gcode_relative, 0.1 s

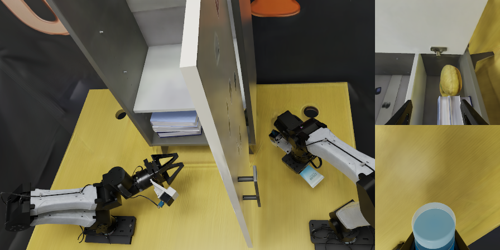R 194 -279 100, 9 3 -100, 69 -72 4, 40. L 147 93 244, 51 -86 0, -2 -2 -100, 63. Camera -266 -185 1102, 52 24 -82, 8 -97 -23

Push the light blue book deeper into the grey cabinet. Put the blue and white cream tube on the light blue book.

T1 G91 G1 X-11.3 Y-1.2 Z3.6 A-0.4 B-0.5 C6.5 S0.0
T2 G91 G1 X-18.8 Y-5.3 Z-4.3 A0.0 B-0.2 C-6.5 S63.1
